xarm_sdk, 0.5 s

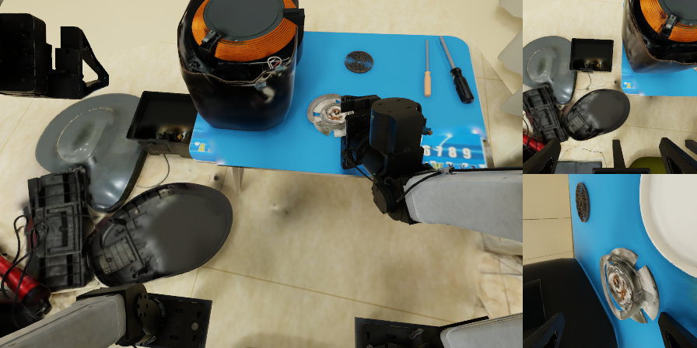R 402 -103 51, 81 25 -53, -50 -15 -85, 90. L 270 275 309, 47 0 -88, 1 -100 0, 95. Camera 62 3 560, 38 10 -92, 10 -99 -6
right.set_servo_cartesian([402.1, -102.7, 51.1, -121.8, 0.2, -72.7])
right.set_gripper_position(807)
left.set_servo_cartesian([269.8, 274.9, 309.0, 179.8, -27.9, 0.5])
left.set_gripper_position(849)

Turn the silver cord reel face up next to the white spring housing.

right.set_servo_cartesian([380.8, -108.8, 59.7, -121.8, 0.1, -72.7])
right.set_gripper_position(694)
left.set_gripper_position(850)
